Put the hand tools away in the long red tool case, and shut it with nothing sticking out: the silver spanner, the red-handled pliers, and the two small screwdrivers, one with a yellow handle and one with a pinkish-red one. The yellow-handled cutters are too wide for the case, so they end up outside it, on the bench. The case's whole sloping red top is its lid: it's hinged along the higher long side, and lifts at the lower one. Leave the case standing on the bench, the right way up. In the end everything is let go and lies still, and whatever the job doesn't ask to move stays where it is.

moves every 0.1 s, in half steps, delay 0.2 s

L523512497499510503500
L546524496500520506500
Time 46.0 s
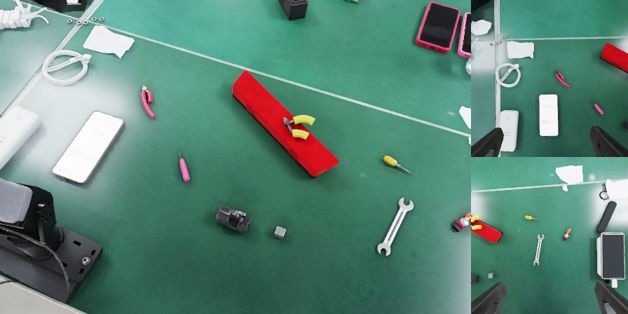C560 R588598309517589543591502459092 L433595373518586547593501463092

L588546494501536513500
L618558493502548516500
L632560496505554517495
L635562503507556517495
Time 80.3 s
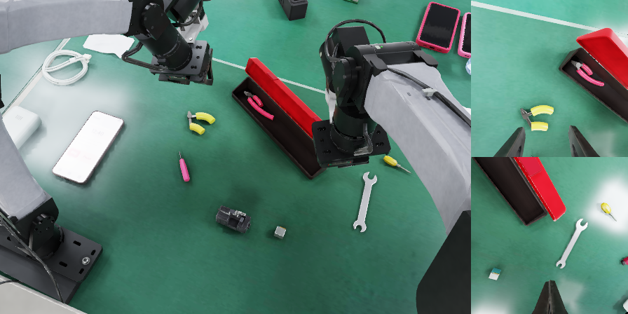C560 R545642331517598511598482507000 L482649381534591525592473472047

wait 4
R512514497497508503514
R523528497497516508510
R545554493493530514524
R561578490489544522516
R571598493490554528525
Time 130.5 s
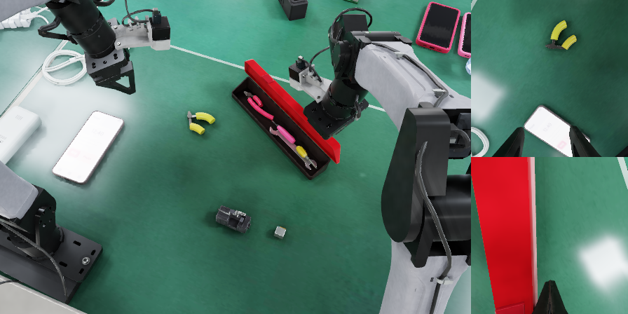C560 R541658359497598519579491561000 L451639371526596507529499404049

R458520481504502505500
R463524483504502505500
R469530487502502506500
R475534491502502506500
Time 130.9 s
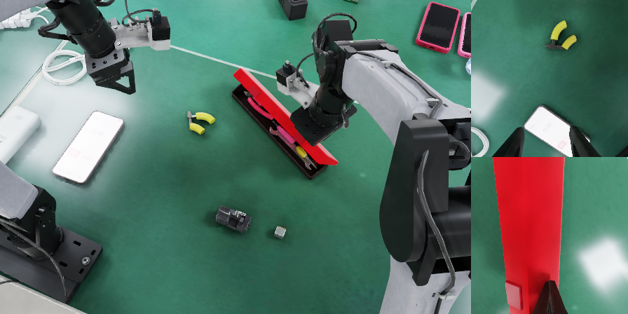C560 R536659355497598520579490561000 L451639371526596507529499404049

R481532495
R484530498502502506500
R487522499
R487518501
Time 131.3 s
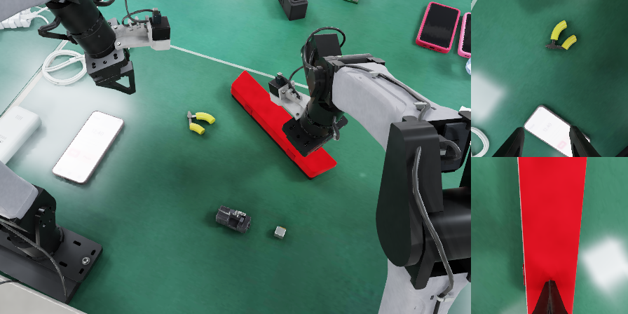C560 R534663353497598519579491560000 L451639371526596507529499404049

R489518500
R487518501
R487518501
R489518500
R489516500
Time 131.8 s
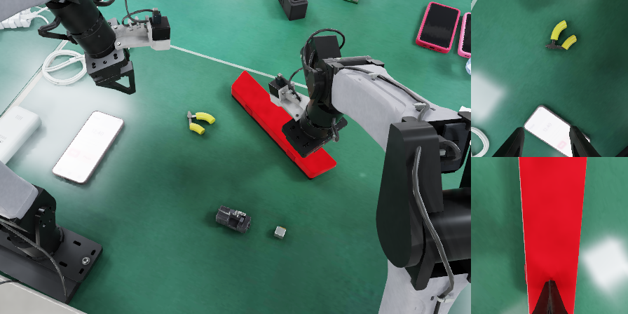C560 R534663353497598520580491560000 L451639371526596507529499404049

R489516500
R491516499
R491516499
R491516499
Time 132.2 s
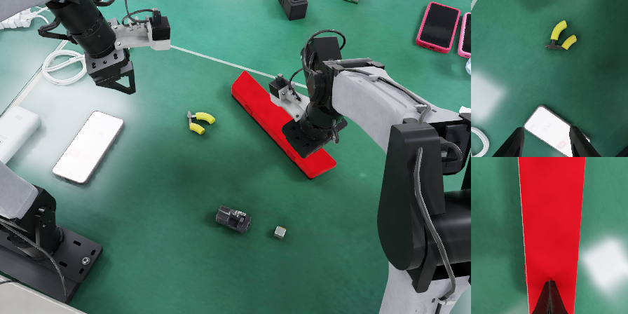C560 R534663353496598521580490559000 L451639371526596507529499404049

R491516499
R491516499
R491516499
R491516499
R491516499
R491500499
R491482499
R492450486499498503514
R496418474499498503509
R500406452499498503521
R507400439501498502514
